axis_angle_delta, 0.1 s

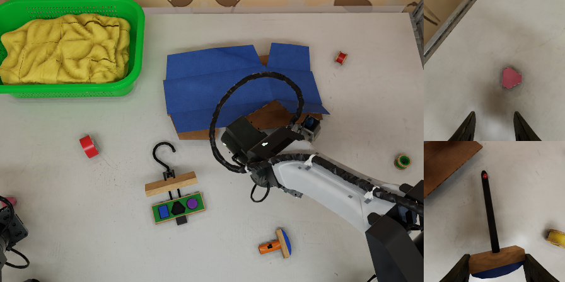R 284 -194 59, 31 -43 -85, -61 -77 16, 59. L 173 413 41, 45 36 -82, 57 -82 -5, 44. Camera 14 -27 834, 40 1 -92, 0 -100 -1

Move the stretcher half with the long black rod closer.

right position: 0.1 1.1 0.3; rotation: -0.22 -0.13 -0.97 11.4; gripper: 1.8
left position: 2.5 -0.2 1.2; rotation: 0.11 -0.73 -0.67 8.3; gripper: 4.5
